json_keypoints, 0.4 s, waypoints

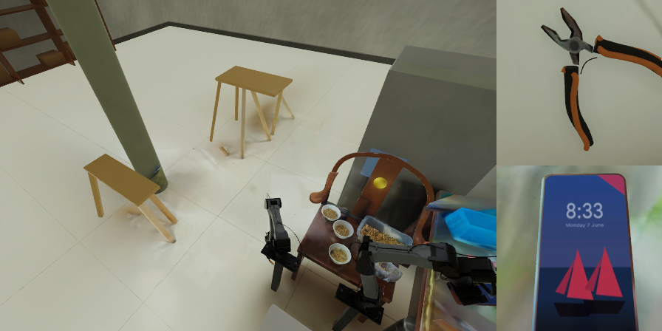R 90 -455 374, 40 -58 -71, -85 -53 -4, 91. L 138 322 -320, 14 12 -98, 79 -62 4, 34. Camera -623 10 1265, 61 41 -67, 55 -83 0
{"right": {"points": [42.3, -384.7, 458.7, 136.9, -425.4, 375.8, 42.8, -484.3, 371.6]}, "left": {"points": [120.6, 307.8, -201.8, 158.8, 305.5, -318.8, 116.2, 338.8, -320.8]}}

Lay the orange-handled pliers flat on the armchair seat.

{"right": {"points": [42.4, -384.5, 458.6, 137.4, -425.2, 375.8, 42.4, -484.3, 371.6]}, "left": {"points": [130.7, 328.6, -273.5, 168.2, 325.3, -390.6, 125.9, 358.6, -392.7]}}
